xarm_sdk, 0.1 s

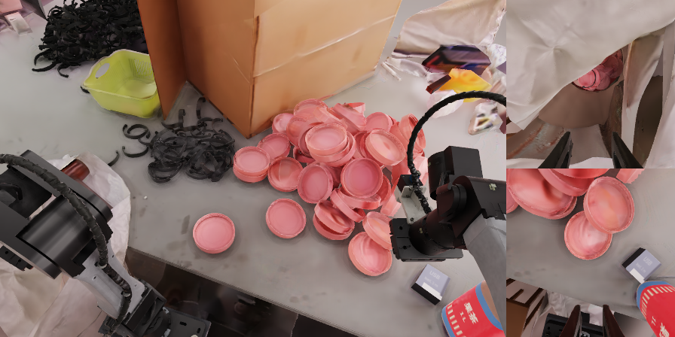R 225 -195 170, 23 7 -97, 30 -95 0, 21. L 60 540 30, 6 28 -96, 99 -16 2, 39. Camera -109 -8 717, 61 18 -77, 29 -96 0
right.set_servo_cartesian([225.3, -195.0, 169.8, 180.0, -13.7, 17.5])
right.set_gripper_position(196)
left.set_servo_cartesian([59.7, 539.8, 30.4, 178.8, -16.5, 81.1])
left.set_gripper_position(352)

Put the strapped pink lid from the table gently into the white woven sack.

right.set_servo_cartesian([225.2, -195.0, 169.7, 180.0, -13.6, 17.5])
right.set_gripper_position(199)
left.set_servo_cartesian([64.8, 509.0, 107.8, 180.2, -18.4, 82.3])
left.set_gripper_position(361)
